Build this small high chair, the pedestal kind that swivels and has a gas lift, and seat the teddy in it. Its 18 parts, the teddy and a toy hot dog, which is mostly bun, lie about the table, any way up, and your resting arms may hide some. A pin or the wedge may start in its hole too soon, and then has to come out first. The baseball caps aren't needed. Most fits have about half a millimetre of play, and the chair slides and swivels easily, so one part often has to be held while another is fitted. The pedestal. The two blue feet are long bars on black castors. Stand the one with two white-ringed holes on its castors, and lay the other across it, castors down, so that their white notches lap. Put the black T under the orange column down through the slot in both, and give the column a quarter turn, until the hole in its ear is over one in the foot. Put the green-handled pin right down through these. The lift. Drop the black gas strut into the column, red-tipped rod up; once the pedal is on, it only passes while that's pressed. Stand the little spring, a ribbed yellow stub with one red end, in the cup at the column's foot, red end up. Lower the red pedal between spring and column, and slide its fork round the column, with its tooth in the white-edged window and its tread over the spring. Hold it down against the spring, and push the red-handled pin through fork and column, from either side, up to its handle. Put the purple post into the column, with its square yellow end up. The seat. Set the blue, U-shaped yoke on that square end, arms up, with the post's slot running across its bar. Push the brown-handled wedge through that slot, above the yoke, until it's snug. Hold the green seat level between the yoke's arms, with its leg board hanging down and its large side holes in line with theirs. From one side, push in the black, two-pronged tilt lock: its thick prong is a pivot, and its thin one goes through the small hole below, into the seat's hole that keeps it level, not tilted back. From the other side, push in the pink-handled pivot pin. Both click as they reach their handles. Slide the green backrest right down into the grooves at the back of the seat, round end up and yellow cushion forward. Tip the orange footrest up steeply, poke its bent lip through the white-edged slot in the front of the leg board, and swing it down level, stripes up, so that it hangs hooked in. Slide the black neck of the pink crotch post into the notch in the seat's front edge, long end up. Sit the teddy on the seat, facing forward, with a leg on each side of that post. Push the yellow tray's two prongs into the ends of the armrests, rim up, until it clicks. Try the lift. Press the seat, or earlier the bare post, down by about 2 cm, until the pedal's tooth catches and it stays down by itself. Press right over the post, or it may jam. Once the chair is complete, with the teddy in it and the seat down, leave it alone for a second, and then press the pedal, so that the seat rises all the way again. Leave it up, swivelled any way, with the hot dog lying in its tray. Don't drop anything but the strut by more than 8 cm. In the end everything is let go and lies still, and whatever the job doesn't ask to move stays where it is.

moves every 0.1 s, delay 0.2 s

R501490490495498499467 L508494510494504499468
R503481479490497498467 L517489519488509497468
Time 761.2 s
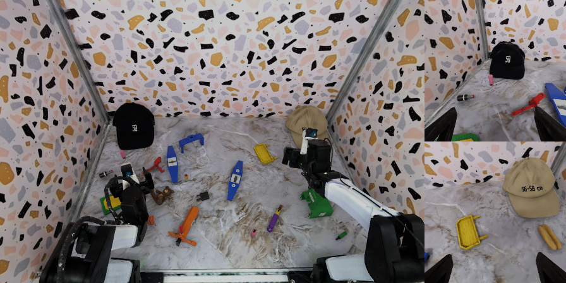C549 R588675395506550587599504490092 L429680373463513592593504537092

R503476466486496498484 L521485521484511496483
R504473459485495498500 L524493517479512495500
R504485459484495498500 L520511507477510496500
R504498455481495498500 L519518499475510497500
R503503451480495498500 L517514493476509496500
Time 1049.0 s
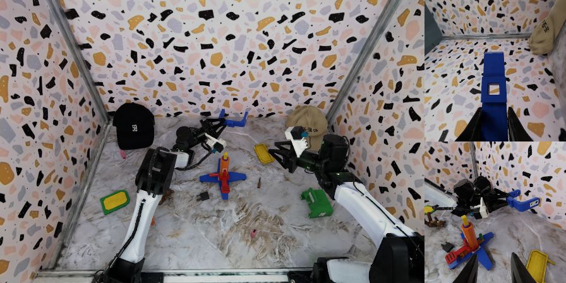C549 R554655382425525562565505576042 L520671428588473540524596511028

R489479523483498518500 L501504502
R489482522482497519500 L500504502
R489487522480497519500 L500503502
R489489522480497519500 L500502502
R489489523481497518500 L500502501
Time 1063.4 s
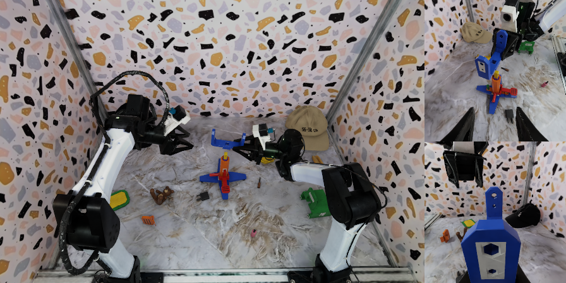C549 R522657385401496515515498599027 L486641377585548521526496404047

R499507497
R500503499
hold
hold
hold
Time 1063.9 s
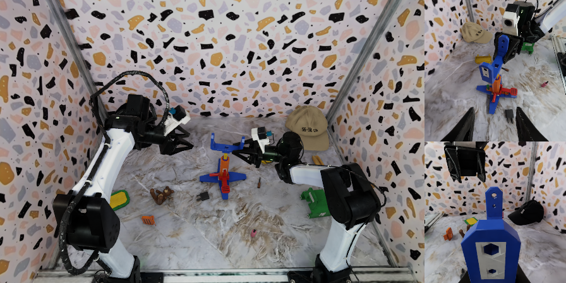C549 R521659384401497514514500599027 L486641377585548521526496404047

R501502501500498499490
R502504502500495499490
R502507502500494499490
R501509503501493499490
R500510505500495499490
R501511506
R501509507
R502507508
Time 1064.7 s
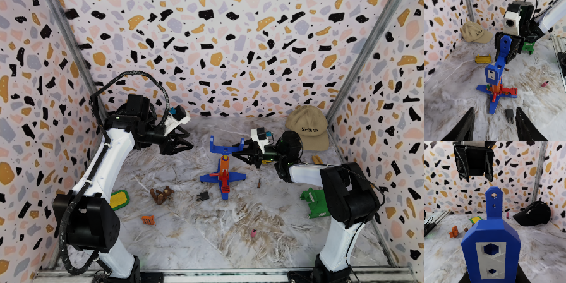C549 R521660382400498507507499600027 L486641377585548521526497404047

R502507508
R502507508
R502506507
R501504504
R500502502
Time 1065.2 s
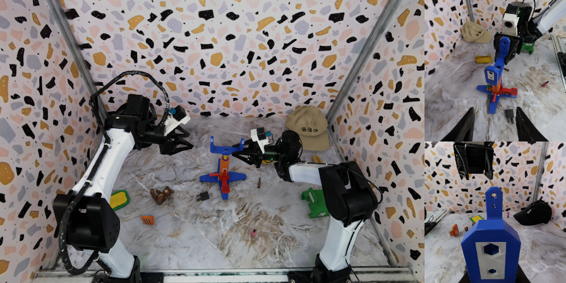C549 R521661383400498507507500600027 L486641377585548521526497404047

hold
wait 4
R500502501
R500502501499501500490
R500502501
hold
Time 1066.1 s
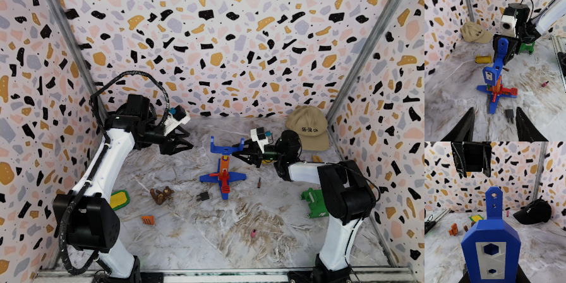C549 R521662384400498507507500600027 L486641377585548521526497404047

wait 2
R499502500499503500490
R498504499499504500490
R499504498500503500490
R499504497
R500502498
R499501497
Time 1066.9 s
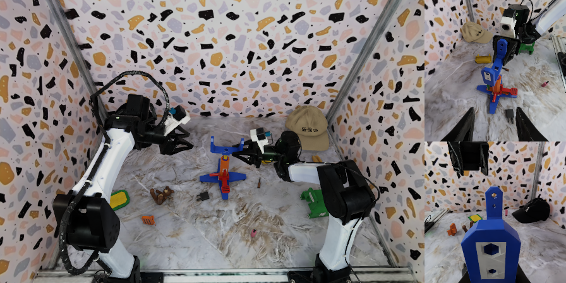C549 R521663384400498508508501600027 L486641377585548521526497404047

R499501497
R499501497
R500501498
hold
hold
hold
